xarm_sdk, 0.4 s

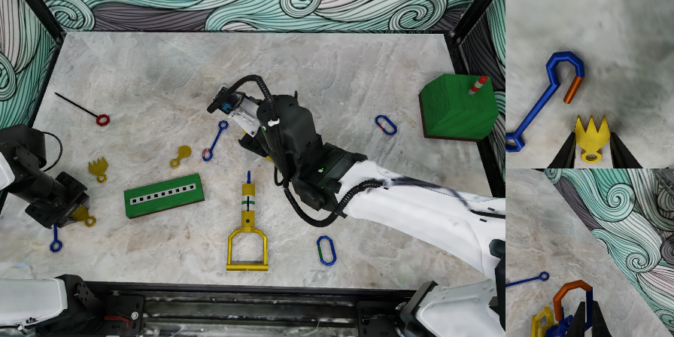R 365 -1 197, 84 39 -37, 54 -60 59, 6. L 204 385 15, 0 0 -100, 85 -53 0, 32. Camera -2 -18 698, 42 3 -91, 2 -100 -2
right.set_servo_cartesian([365.2, -1.1, 197.1, 122.3, -45.9, 90.5])
right.set_gripper_position(52)
left.set_servo_cartesian([203.6, 384.7, 15.2, -179.9, 0.3, 58.2])
left.set_gripper_position(299)

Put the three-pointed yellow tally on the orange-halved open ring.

right.set_servo_cartesian([365.1, -1.1, 197.2, 122.2, -45.9, 90.5])
right.set_gripper_position(0)
left.set_servo_cartesian([205.1, 382.2, 32.3, -180.3, 0.7, 58.5])
left.set_gripper_position(0)
